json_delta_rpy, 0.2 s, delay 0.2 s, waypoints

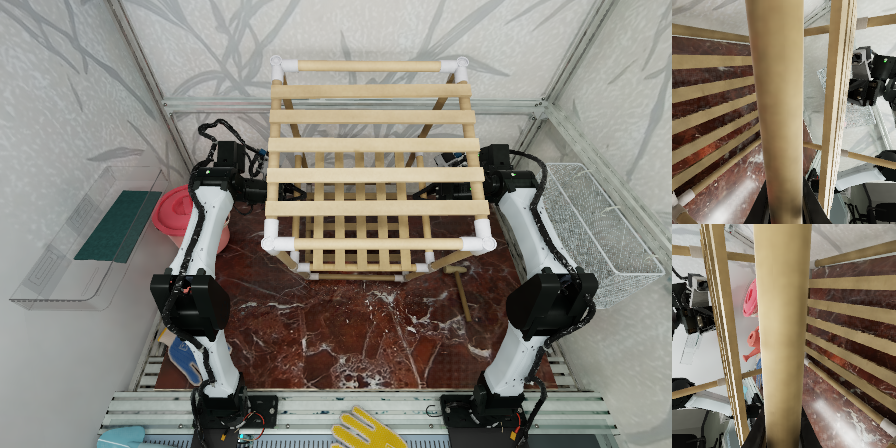R 430 -154 323, 27 87 -40, 37 -48 -80, 16. L 428 149 330, 26 -87 -41, -36 -48 80, 17. Camera -120 64 893, 63 -1 -78, 0 -100 1

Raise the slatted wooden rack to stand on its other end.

{"right": {"position": {"x": -10.0, "y": 0.0, "z": -15.0}, "rotation": {"roll": 1.0, "pitch": 13.4, "yaw": 0.4}, "grip": 0.00}, "left": {"position": {"x": -5.0, "y": 5.0, "z": -15.0}, "rotation": {"roll": -0.7, "pitch": 13.4, "yaw": 0.0}, "grip": 0.00}}
